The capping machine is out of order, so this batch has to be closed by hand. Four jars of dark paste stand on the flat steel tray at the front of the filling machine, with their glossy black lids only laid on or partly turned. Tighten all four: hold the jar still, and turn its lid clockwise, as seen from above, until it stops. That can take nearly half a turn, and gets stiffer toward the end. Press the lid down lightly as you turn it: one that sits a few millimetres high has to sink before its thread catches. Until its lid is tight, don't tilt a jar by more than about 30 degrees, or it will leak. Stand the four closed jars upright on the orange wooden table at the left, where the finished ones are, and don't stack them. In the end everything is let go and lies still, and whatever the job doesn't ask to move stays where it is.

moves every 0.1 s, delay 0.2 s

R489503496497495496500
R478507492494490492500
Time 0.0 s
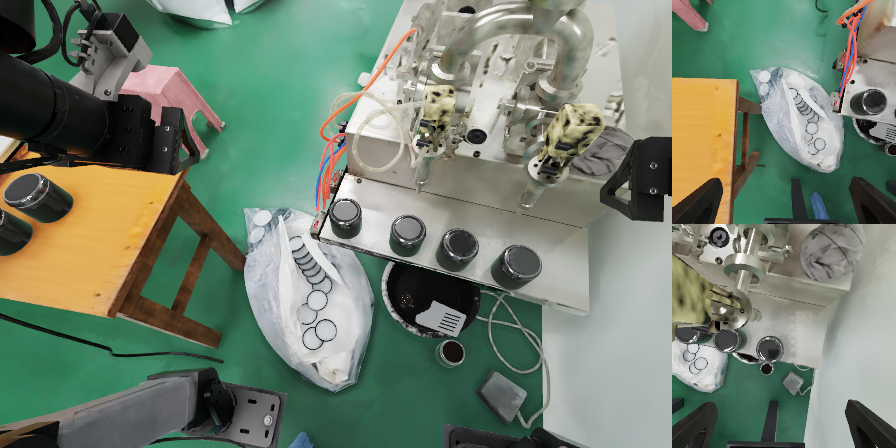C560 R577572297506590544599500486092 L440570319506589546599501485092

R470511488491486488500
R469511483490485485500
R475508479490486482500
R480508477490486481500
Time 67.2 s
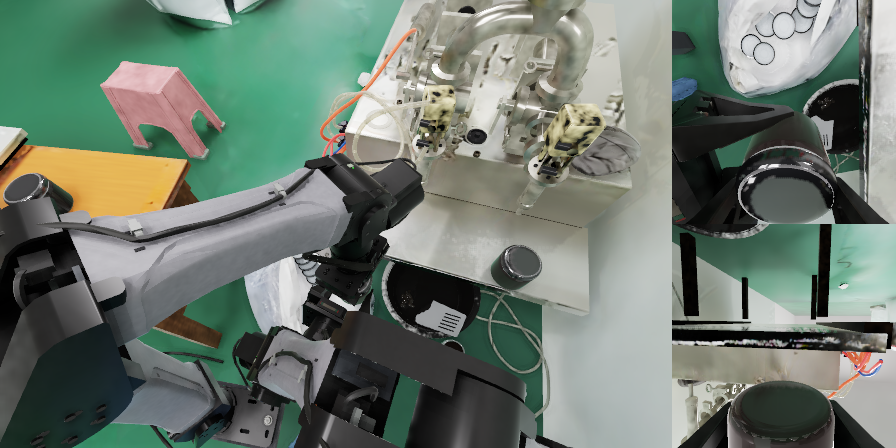C560 R499638298544533583412501547062 L498628296499600499554501584062

L500503500500520501490
L500503500500531500490
L500502501500539500490
L500502501500545500490
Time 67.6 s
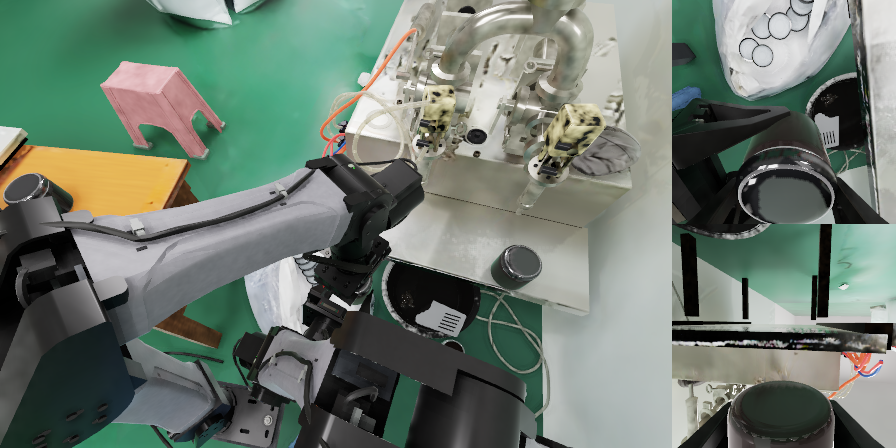C560 R499639298544534583412501547062 L498628296499600499565501576062

L500502501501548500490
L500502501501550500490
R499499501 L500502501501550500490
R499499501 L500502501501551500490
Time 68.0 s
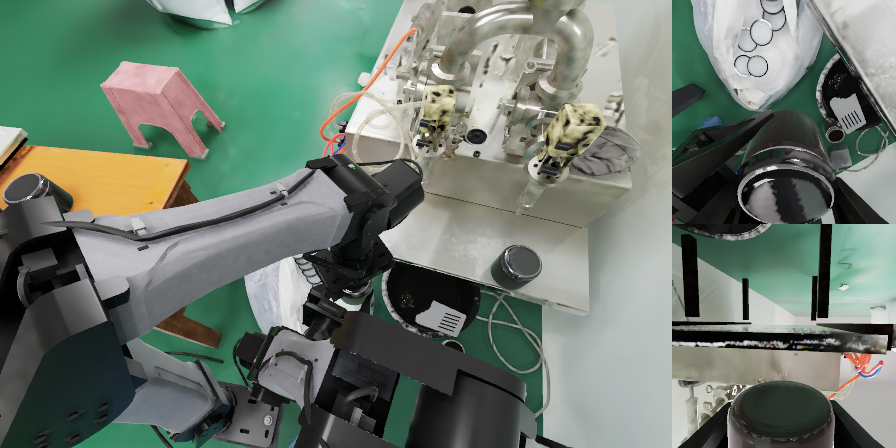C560 R499639298544534583412501547062 L498629296499600499590501544062

R499498501 L500502501501551500490
R499498501 L500502501501552500490
R499499501 L500502501501552500490
R498498501 L500502501501553500490
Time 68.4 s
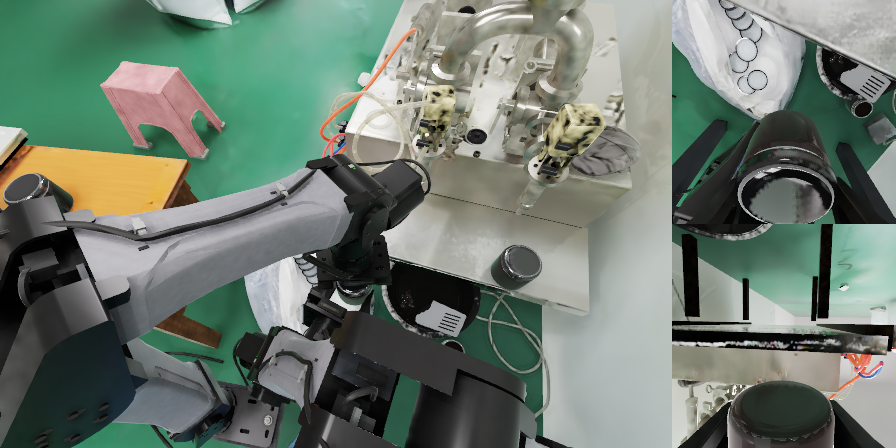C560 R499639298544534583412502547062 L498629296499600499600501498062

R498498501 L500501501501554500490
R498498501 L500501501501555500490
R499498502 L500501501500555500490
R498498501 L500500500500500500490
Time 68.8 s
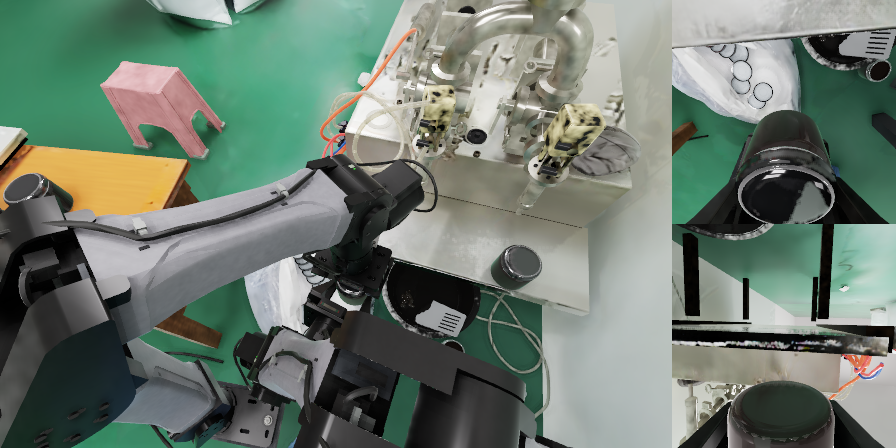C560 R499639298545534583412503547062 L498629297499600500590501456062

R496498500 L500500500500500500490
R496498499
R496498499
R496498499
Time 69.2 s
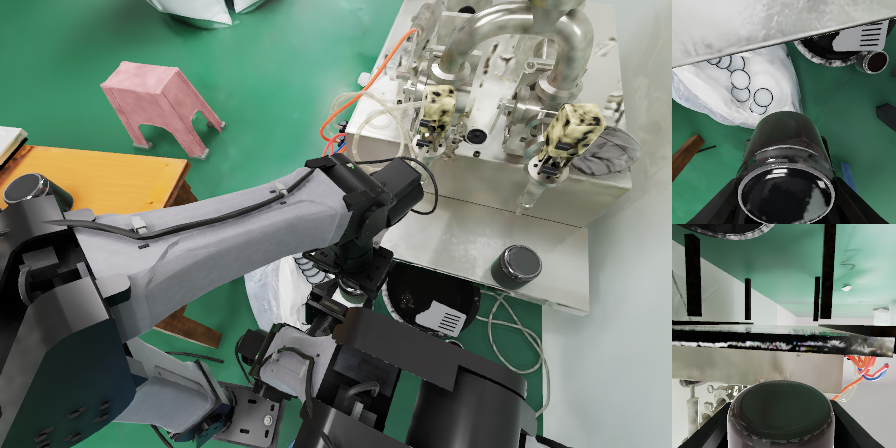C560 R500639299546534582412502548062 L499629297501600500586499448062

R497498500
R497498500
R497498500
R498498500
R498498501
R499498501
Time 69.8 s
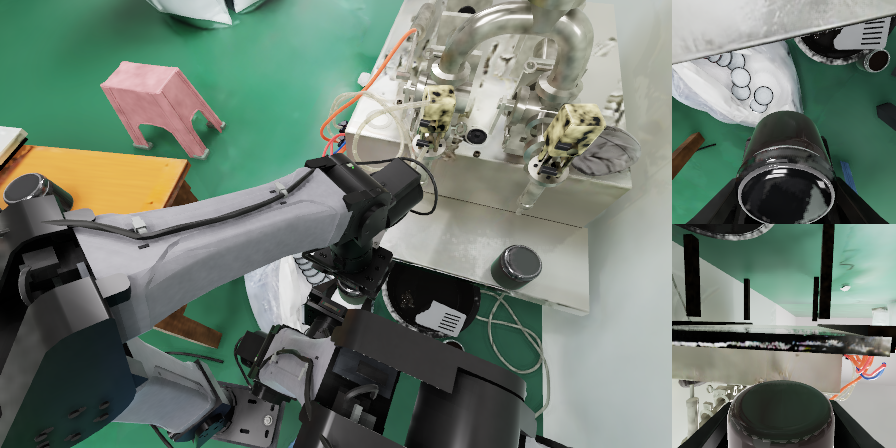C560 R499639298545534582412502547062 L498629297500600499586499449062

R499498501
R499498501501499501530
R499499501501500501530
R500501500499500501522
R503507499495502501500 L501499501
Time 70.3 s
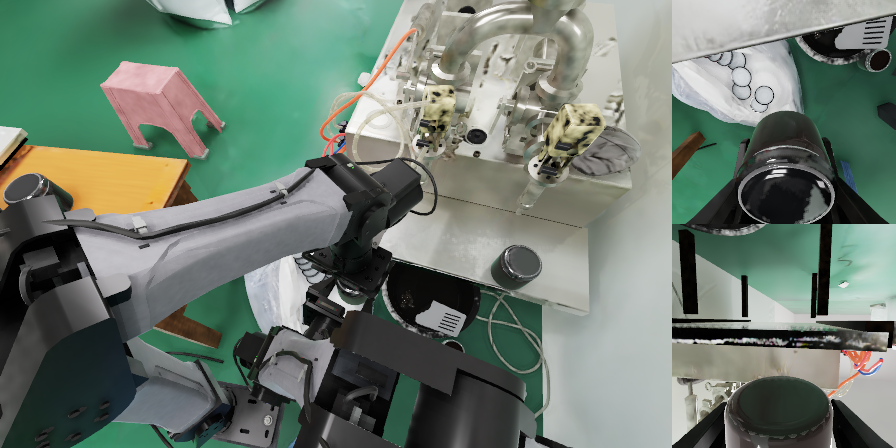C560 R499638298544532584411501546069 L498629297500600499586500449062

R504509498494502502500 L501498501
R504509498494502502500
R504508498494502502500
R504507498494502501500
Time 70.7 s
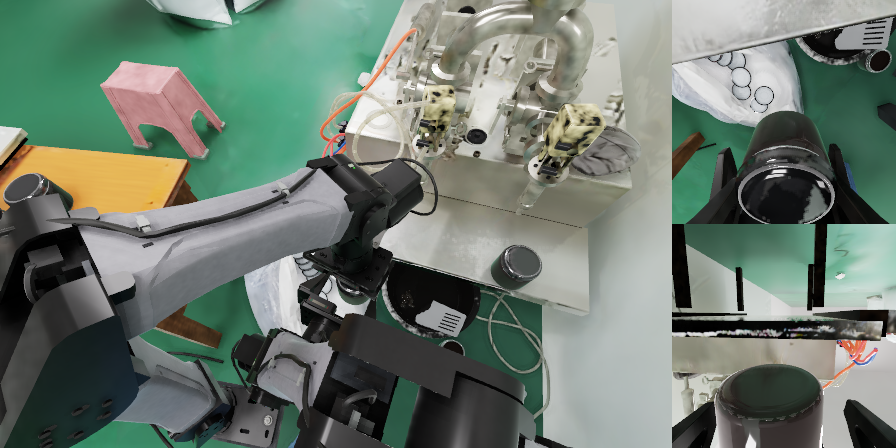C560 R497636299543528586411499545090 L498629297500600499586500449062

R503505498496501500500 L500487501
R503503499497501500500 L500475501
R503501499 L500461501
R503500500 L500448500501498500490
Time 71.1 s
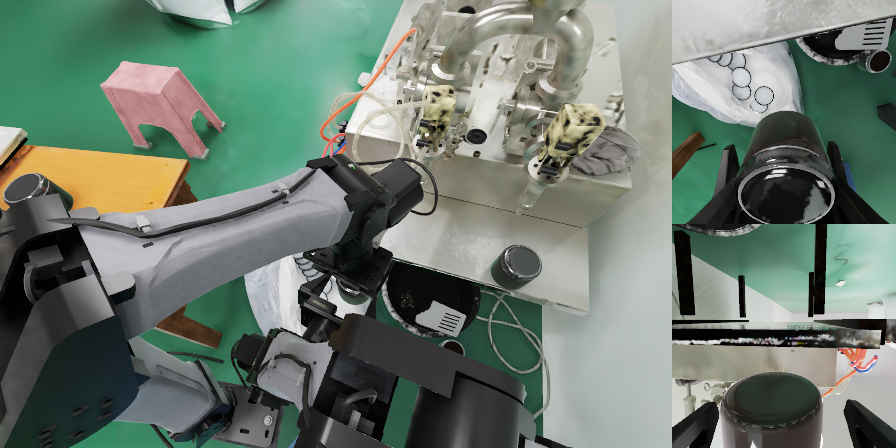C560 R498638298543533584411500546090 L498629297500600499586500449062

R503499500 L497448498
R512499500500503499500 L482451497499495501490
R521499500500506499500 L468455497499492502490
R521498499500506499500 L469463496499492502490
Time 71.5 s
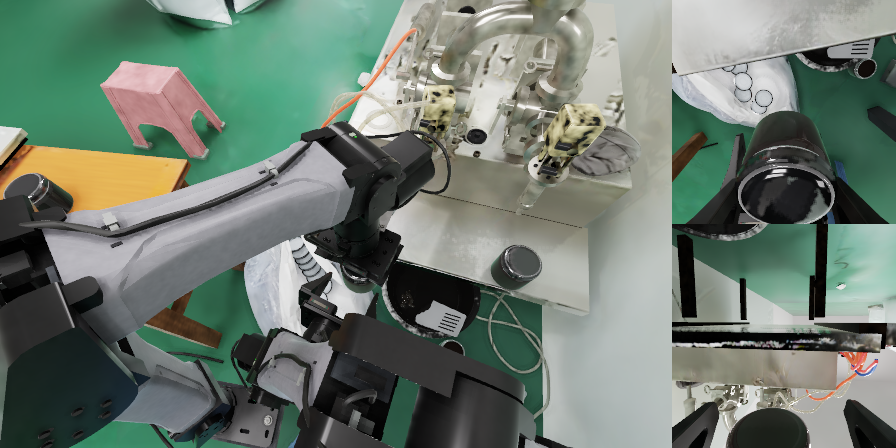C560 R498639298543534584411500546090 L501619299502600501587499450062

R529497498501508500500 L463467499499492501490
R536497497501511500500 L461471501500492500490
R543497496501513500500 L455471503500491500490
R544497496501514500500 L453472502500492500490
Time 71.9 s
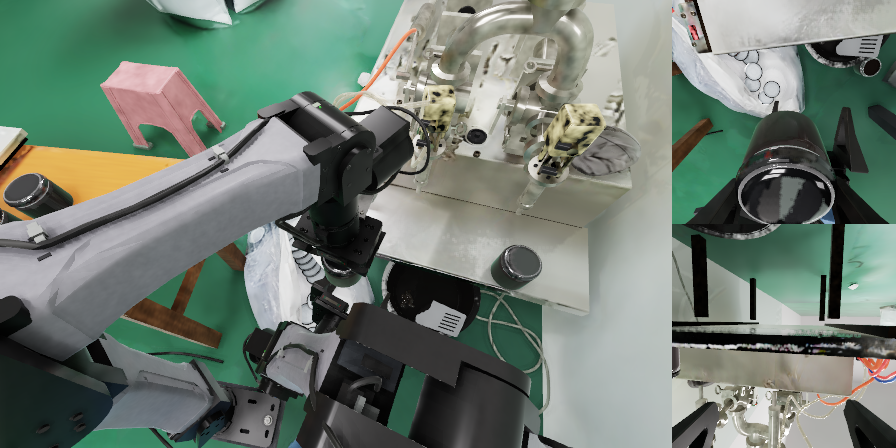C560 R505639298549534580414501551090 L493611300500600501591500458062

R542497495501513500500 L452474500499494501490
R539496495501512500500 L452476498499495501490
R537496495501511500500 L452477498499495501490
R535497496501510500500 L454476498499495501490
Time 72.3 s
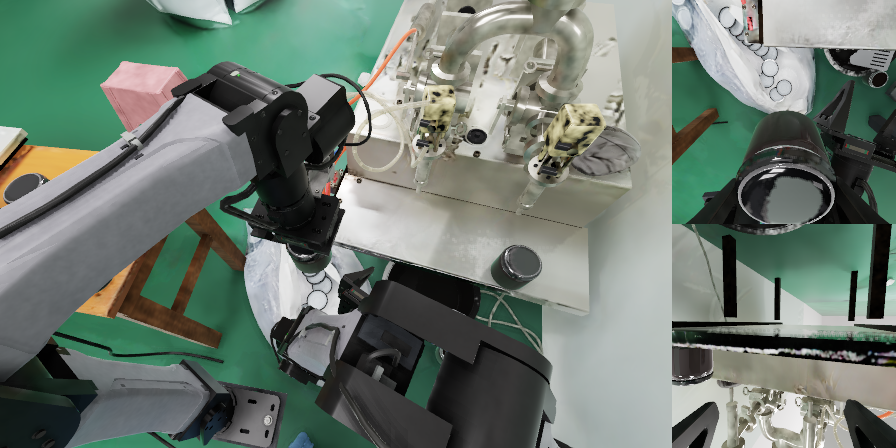C560 R516639298558533574421502562090 L481606303501600502595500469062

R532497496501510500500 L454475498499496501490
R530498496501509500500 L456474499499496500490
R527498496501509500500 L457472500501496500490
R526498496500508500500 L457472500502496499490
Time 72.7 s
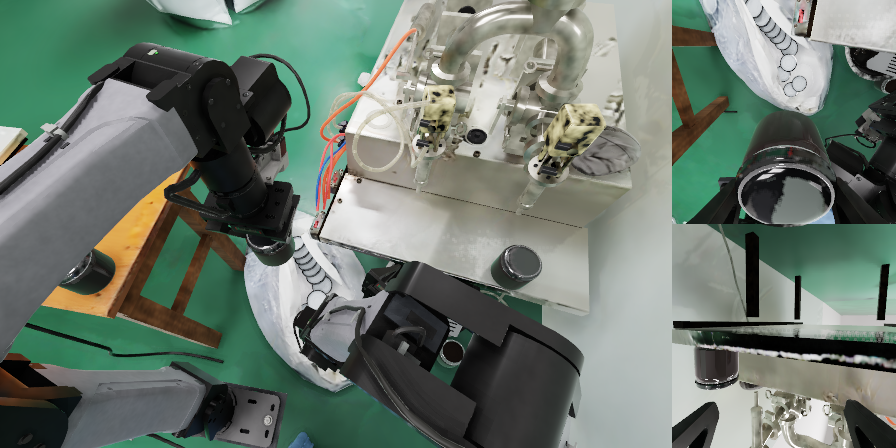C560 R529639298567533566430501571090 L465601306500600501598500481062

R524498497500507500500 L458472498503497499490
R523498496500507500500 L458472498505497499490
R520499497501506500500 L459472499507497500490
R518500498501506501500 L460472499508497500490
